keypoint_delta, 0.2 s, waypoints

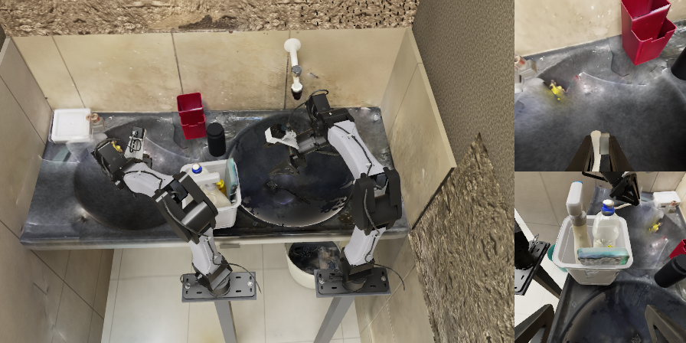R 34 1046 713, -86 50 -12, -15 -3 99, 86. L -352 1140 782, 3 62 79, 98 14 -15, 16. Camera 1290, 0 84 54, 100 0 0

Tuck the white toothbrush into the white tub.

R500505501499498495500503505 L531453473511482509525481513
